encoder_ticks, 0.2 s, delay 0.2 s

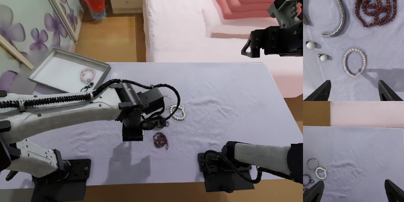R joints -12 77 99 -83 -5 -11, 281 -356 309, 50 -2 -87, 0 -100 2, 94. L joints -65 99 69 -60 0 26, 130 38 62, 0 0 -100, -100 1 0, 72. Camera -32 -6 617, 45 -5 -89, -5 -100 3
1907,2925,3176,1107,1988,1922,94,1314,3174,2829,1366,2051,2348,72

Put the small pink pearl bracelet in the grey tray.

1907,2925,3176,1107,1988,1922,94,1314,3182,2826,1370,2050,2336,73
